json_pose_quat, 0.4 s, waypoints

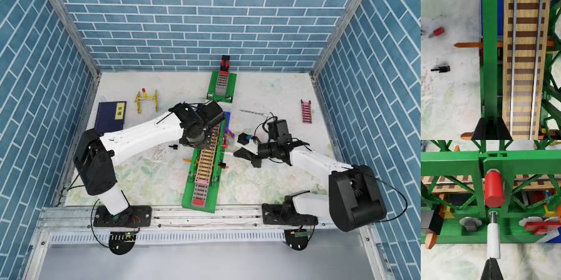R 211 -113 102, 14 82 -55, 98 -18 -2, 0. L 234 36 162, 31 -5 -95, -19 -98 -1, 12. Camera -171 13 890, 49 -3 -87, -1 -100 2
{"right": {"position": [0.211, -0.113, 0.102], "rotation": [0.310, -0.681, -0.559, -0.358], "gripper": 0.000}, "left": {"position": [0.234, 0.036, 0.162], "rotation": [0.009, 0.982, -0.095, 0.161], "gripper": 0.012}}

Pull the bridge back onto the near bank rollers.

{"right": {"position": [0.215, -0.108, 0.100], "rotation": [0.303, -0.684, -0.560, -0.358]}, "left": {"gripper": 0.000}}
